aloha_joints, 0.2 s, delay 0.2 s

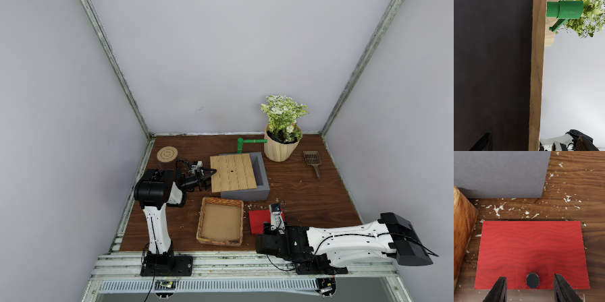R joints 84 69 37 -49 44 78, 133 -118 101, 70 3 -71, 5 -100 0, 46. L joints -4 120 36 85 68 -91, 363 124 117, 31 -95 0, 0 0 100, 75. Camera -121 62 873, 65 0 -76, -1 -100 -1
[-0.062, 2.102, 0.621, 1.480, 1.180, -1.581, 0.80, 1.471, 1.210, 0.654, -0.860, 0.768, 1.355, 0.48]

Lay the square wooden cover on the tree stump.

[-0.062, 2.104, 0.621, 1.474, 1.180, -1.581, 0.36, 1.471, 1.210, 0.654, -0.859, 0.771, 1.356, 0.49]
